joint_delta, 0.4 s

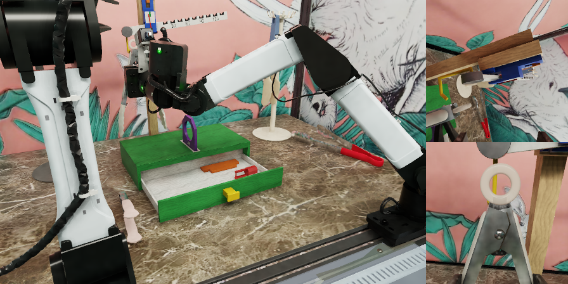R joints 56 136 107 36 51 -5, 462 146 271, 99 8 7, 8 -100 0, 50. L joints 5 96 102 -28 59 -48, 454 201 407, 55 -81 -20, -20 -36 91, 53. Camera -320 291 410, 84 -37 -38, -40 -91 0

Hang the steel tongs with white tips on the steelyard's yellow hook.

R501516510498494501459 L500500500500500500499
